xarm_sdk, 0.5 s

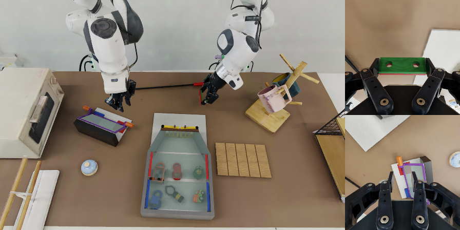R 534 -185 203, 1 0 -100, 79 -61 1, 35. L 380 147 70, 3 -45 -89, 100 1 2, 76. Camera 1060 -9 886, -58 1 -82, 1 100 1
right.set_servo_cartesian([534.5, -184.5, 203.3, 179.6, 0.0, 52.5])
right.set_gripper_position(344)
left.set_servo_cartesian([380.0, 147.4, 70.3, 178.6, 26.6, 90.1])
left.set_gripper_position(740)

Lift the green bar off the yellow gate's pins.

right.set_servo_cartesian([534.5, -184.6, 203.5, 179.5, 0.0, 52.5])
right.set_gripper_position(342)
left.set_servo_cartesian([347.3, 164.5, 37.8, 179.9, 29.7, 93.2])
left.set_gripper_position(349)
